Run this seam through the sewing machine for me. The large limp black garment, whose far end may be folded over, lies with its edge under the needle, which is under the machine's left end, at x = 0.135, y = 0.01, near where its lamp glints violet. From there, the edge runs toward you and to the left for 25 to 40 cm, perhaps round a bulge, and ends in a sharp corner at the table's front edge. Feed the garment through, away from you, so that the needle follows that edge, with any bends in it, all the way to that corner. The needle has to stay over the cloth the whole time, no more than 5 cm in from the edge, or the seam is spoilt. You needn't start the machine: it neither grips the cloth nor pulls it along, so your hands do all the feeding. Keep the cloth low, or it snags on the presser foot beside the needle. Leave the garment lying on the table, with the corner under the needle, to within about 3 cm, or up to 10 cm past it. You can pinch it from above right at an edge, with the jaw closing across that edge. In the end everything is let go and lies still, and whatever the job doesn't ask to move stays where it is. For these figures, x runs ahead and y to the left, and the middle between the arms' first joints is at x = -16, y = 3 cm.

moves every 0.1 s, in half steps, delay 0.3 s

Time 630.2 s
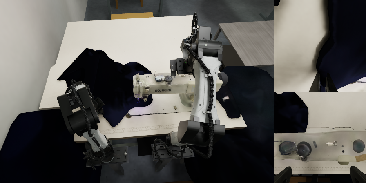C557 R553632364497589545600500508094 L451703344530595505573473562009

L567518488496482496492
L560518497496482496492
L556518505496482498492
L551516515498482498492
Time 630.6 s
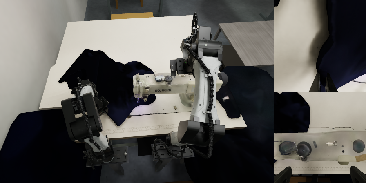C557 R553632364497589545600500508094 L459702345528596508570474566009

L546516520498482498492
L538516525500482498492
L533516533500482500492
L528516541500482500492
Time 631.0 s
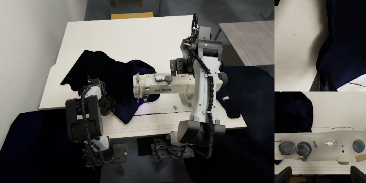C557 R553632364497589545600500508094 L468702346528596509565474571009

L526516548500482502492
L521516556502482502492
L519516560502482504492
L514514564504484504492
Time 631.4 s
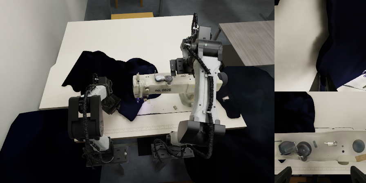C557 R553632364497589545600500508094 L474702349529595510560474576009

L510514569506484505492
L508512573508484505492
L503512575507484507492
L500510566509486507492
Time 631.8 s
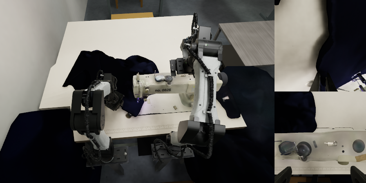C557 R553632364497589545600500508094 L479702355529595509554476580009

L500508564512486505492
L498508562512488505492
L500508562512488505492
L500506562514488505492
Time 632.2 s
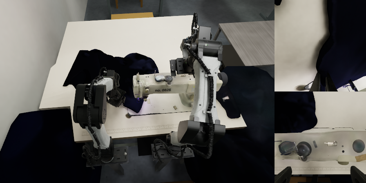C557 R553632364497589545600500508094 L481703360528596508551478583009

L499506556514488505492
L499506556514490503492
L501506560514488503492
L501506560514488503492
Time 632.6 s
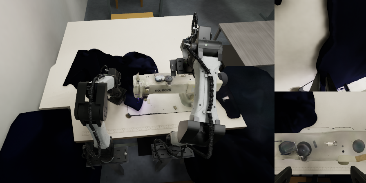C557 R553632364497589545600500508094 L481703363526596508549479585009

L499506554514490503492
L498506548514492503492
L498506544512494501492
L498506544512494503492
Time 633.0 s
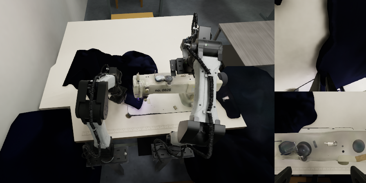C557 R553632364497589545600500508094 L482703365526596509547480586009

L496506544512494503492
L497506538512496503492
L498504526510498501492
L497504512506500503492
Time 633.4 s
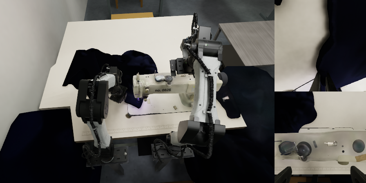C557 R553632364497589545600500508094 L482703367526596510546479586009

L498504502
L498506496
L499506492
L499506490
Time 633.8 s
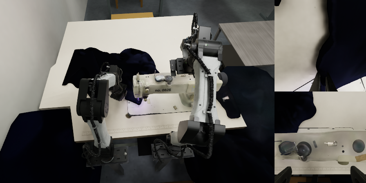C557 R553632364497589545600500508094 L482703372525595516544474586009

L499506490
L499506490
L499506492
L499506492
L499504492
L499504492
L499504492
L499504492
L499504492
L499502492
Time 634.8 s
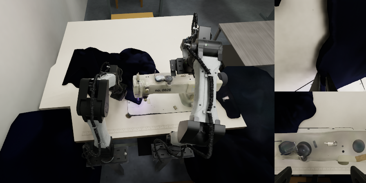C557 R553632364497589545600500508094 L482704372525596517544474586009

L499502492
L501502494
L501502494
L501506494498500500514
L501510494498500500508
L499496494498500500511
L495482491
L485454485498500498515
L476426478498498498513
L464388475502498498522
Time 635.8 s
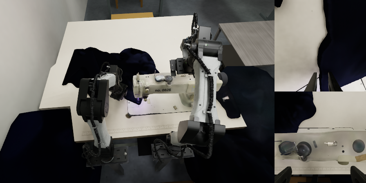C557 R553632364497589545600500508094 L482704372524596516545474585020

L452360474504496496517
L447364463502498496518
L448380449498500496511
L468424451494500495505
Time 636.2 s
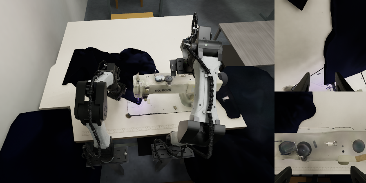C557 R553632364497589545600500508094 L478696369523596515546475585045

L491454461495502493500
L506474474497502494500
L507476487499500494500
L507476493503498492500
